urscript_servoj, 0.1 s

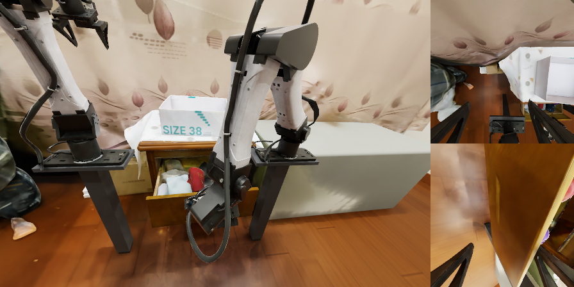R joints 125 133 53 -29 25 35, -74 -83 124, 50 -1 -86, 86 7 50, 92. L joints 14 77 98 -84 6 12, 270 360 564, 46 1 -89, 2 -100 0, 92. Camera -410 9 548, 86 -14 -49, -13 -99 7
servoj([2.1785, 2.3248, 0.9281, -0.5104, 0.4303, 0.6169]) # right
rq_move(0) # right
servoj([0.2376, 1.3388, 1.7064, -1.4745, 0.1067, 0.2019]) # left
rq_move(0) # left

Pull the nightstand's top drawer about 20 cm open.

servoj([2.1955, 2.2905, 0.9532, -0.4966, 0.3476, 0.6127]) # right
